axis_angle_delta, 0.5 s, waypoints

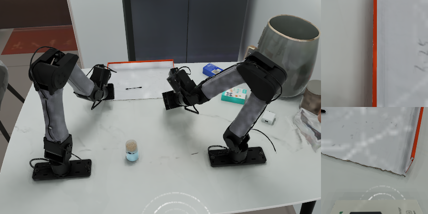R 268 -114 74, 75 20 -63, 26 -97 0, 77. L 389 175 26, 78 -6 -62, -5 -100 3, 3. Camera -735 3 967, 73 -4 -68, -8 -100 -2

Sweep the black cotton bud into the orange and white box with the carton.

right position: 3.7 3.2 -0.2; rotation: -0.85 0.27 -0.45 0.5; gripper: 7.6
left position: 0.1 -0.2 0.3; rotation: -0.69 0.18 0.70 0.5; gripper: 0.1
